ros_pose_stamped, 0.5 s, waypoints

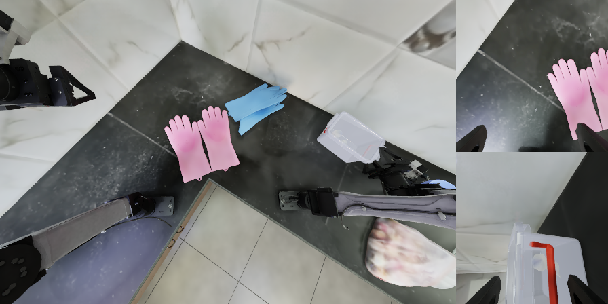R 168 -606 79, 98 -3 -21, -21 -18 -96, 70. L 272 357 318, 47 0 -88, 3 -100 2, 92. Camera 55 5 566, 28 -3 -96, -4 -100 2
right_pose: {position: {x: 0.1677, y: -0.6063, z: 0.0790}, orientation: {x: -0.591, y: 0.506, z: -0.490, w: 0.393}}
right_gripper: {position: 0.0700}
left_pose: {position: {x: 0.2718, y: 0.3569, z: 0.3176}, orientation: {x: 0.969, y: 0.018, z: 0.245, w: 0.005}}
left_gripper: {position: 0.0919}

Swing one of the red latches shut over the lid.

right_pose: {position: {x: 0.1714, y: -0.6015, z: 0.0762}, orientation: {x: -0.596, y: 0.500, z: -0.482, w: 0.403}}
left_pose: {position: {x: 0.2717, y: 0.3568, z: 0.3177}, orientation: {x: 0.969, y: 0.018, z: 0.245, w: 0.005}}
left_gripper: {position: 0.0920}
